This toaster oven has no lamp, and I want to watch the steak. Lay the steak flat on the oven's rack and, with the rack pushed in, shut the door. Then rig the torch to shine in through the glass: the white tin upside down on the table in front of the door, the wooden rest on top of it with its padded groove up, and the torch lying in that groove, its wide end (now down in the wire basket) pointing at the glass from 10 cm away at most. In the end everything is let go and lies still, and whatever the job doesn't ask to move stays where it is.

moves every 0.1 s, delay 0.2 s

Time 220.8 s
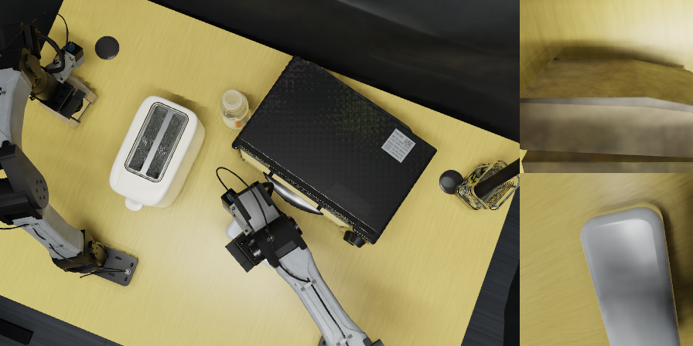C584 R495776243477597492574523563087 L384794325502600501584499445091

L501513494496501499500
L500511496497501499500
L500508498
L500505499
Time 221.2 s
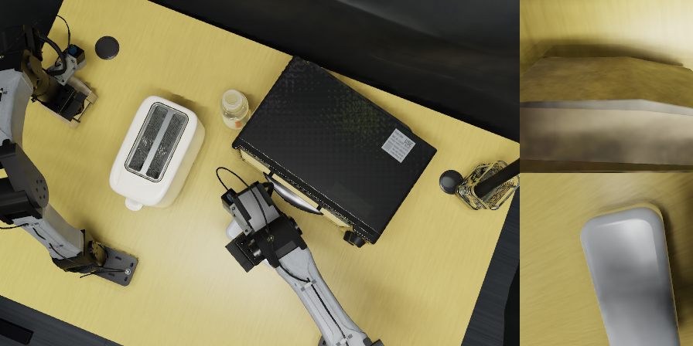C584 R495776243477597492574523563087 L384797324503600499583497445091

hold
hold
hold
L499500500499500500460
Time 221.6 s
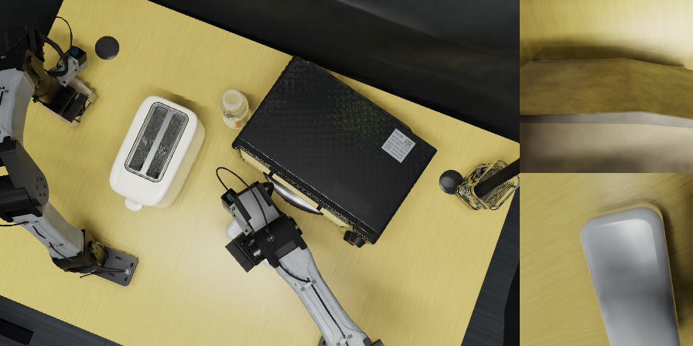C584 R495776243477597492574523563087 L384798324503600498583496444091

L499500500499500500460
L500500500500500500460
L500500500500500500460
L500500500499500500460
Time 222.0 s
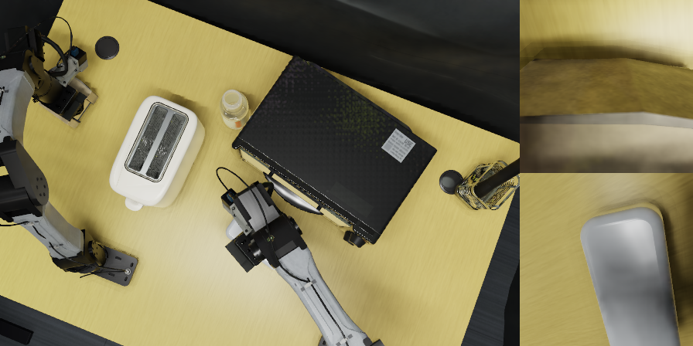C584 R495776243477597492574523563087 L384798324503600498583497444083

hold
hold
hold
hold
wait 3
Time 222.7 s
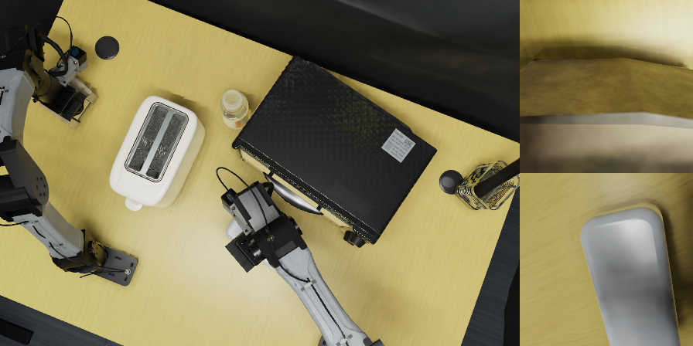C584 R495776243477597492574523563087 L384798324503600498583496444083

hold
hold
hold
R500495500499503503500 L500485502502500500490
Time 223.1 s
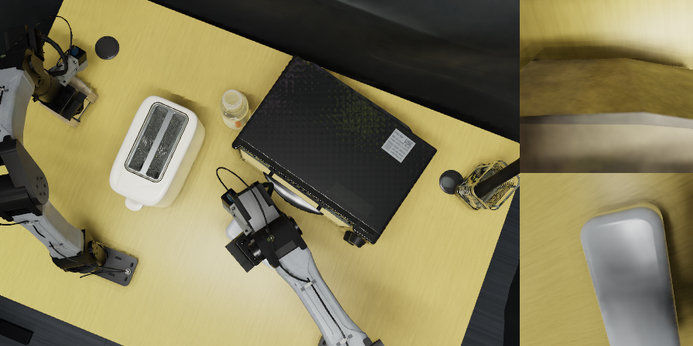C584 R495776243477597492574523563087 L384798324503600498583496444083

R501489499497506506500 L500470504504500501490
R502485498496508509500 L500456507506500501490
R500484496497507509500 L498455512509500501490
R498479495497508511500 L505449512512500498490
R497477493496509512500 L514444507512501495490
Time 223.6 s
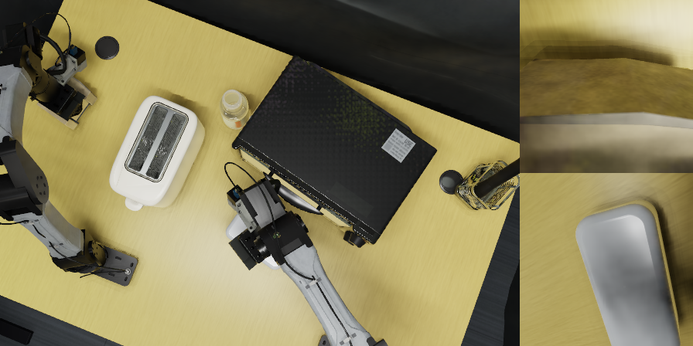C584 R497775244474596491577527558087 L384794323503600495583494444083

R498477494496510512500 L519441506513501493490
R498477494495510513494 L527437509517502489490
R498477494495511513494 L535438509519503486490
R498478493495510513500 L538441506518503484490
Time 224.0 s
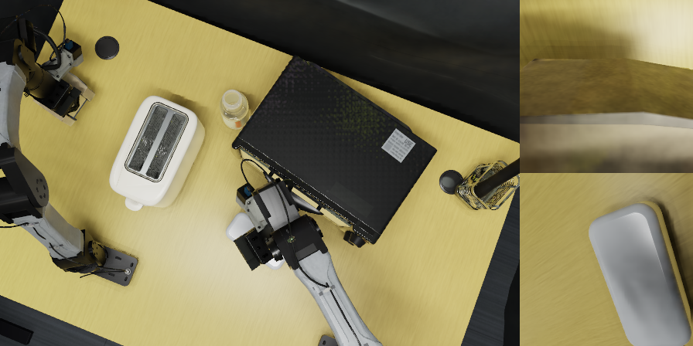C584 R498769243463593492580536549084 L387785324508600497582492444083

R497477494495510514500 L541441505518504482490
R497475495495511515500 L543440504518504481490
R496476496496510514500 L542440503517504481490
R496475496496510514500 L544439502517504481490
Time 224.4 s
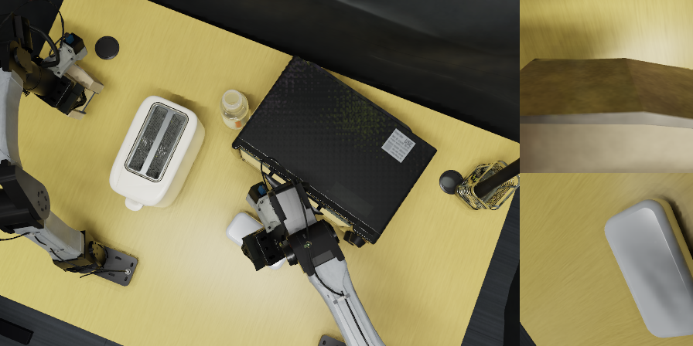C584 R499765242454589492580545539082 L395776324520598505580487441083

R496475496496510515500 L545438501518504480490
R497477496496510514500 L544440499517504480490
R497476496495511515494 L546441494516504478490
R497475495494511515494 L548443490515504477490
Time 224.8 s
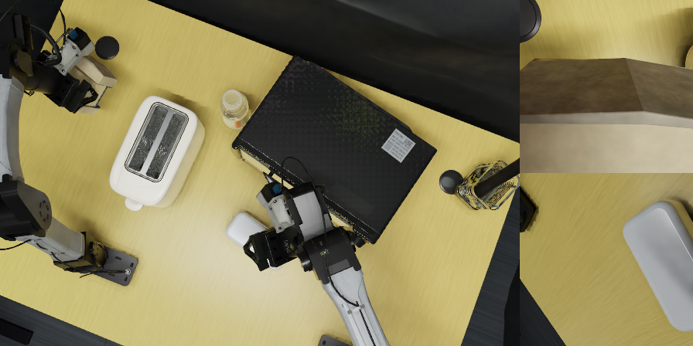C584 R500758242443582496578556526082 L406766325536592513574480435083

R497478495495510514500 L544448488513503479490
R497478495495510514500 L545451482512504478490
R497478495495510514500 L545454479511504477490
R498478495494509514500 L544455477510505477490
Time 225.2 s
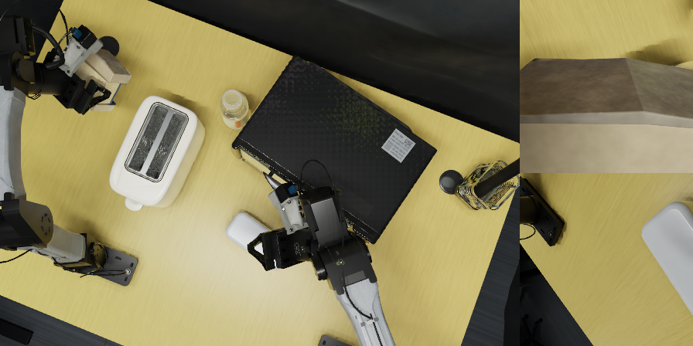C584 R500753241434575500574566515076 L416756323551584519568475431083

R498478495494509514495 L545454472510506477490
R498478496494509514495 L545455468510506476490
R498479495494509514500 L544456465509507476490
R498479495494509514500 L543458461508507476490
